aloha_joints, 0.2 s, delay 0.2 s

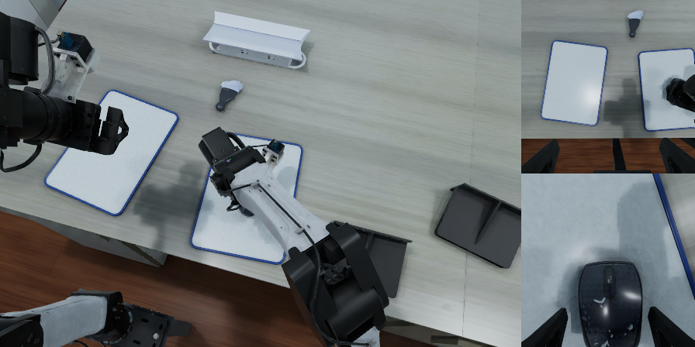R joints 48 125 97 -54 14 67, 330 54 36, 26 -7 -96, -34 -94 -2, 77. L joints 14 78 98 -83 6 12, 282 298 307, 46 1 -89, 1 -100 -1, 95. Camera 60 -33 807, 38 10 -92, 26 -96 0
[0.241, 1.360, 1.713, -1.451, 0.107, 0.204, 1.00, 0.839, 2.190, 1.687, -0.945, 0.244, 1.161, 0.81]

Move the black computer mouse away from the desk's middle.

[0.241, 1.360, 1.713, -1.451, 0.107, 0.204, 1.00, 0.831, 2.195, 1.658, -0.915, 0.242, 1.144, 0.49]
